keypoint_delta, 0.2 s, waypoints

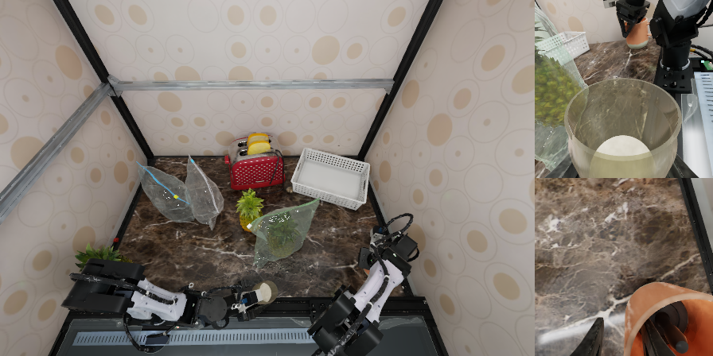R 368 807 289, 9 90 43, 97 2 -24, 35. L -13 793 168, 87 31 37, 31 23 -92, 65. Camera 883, 0 77 64, 100 -1 0

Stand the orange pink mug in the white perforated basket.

R501501501499500500508499497 L500500500495496516506504484
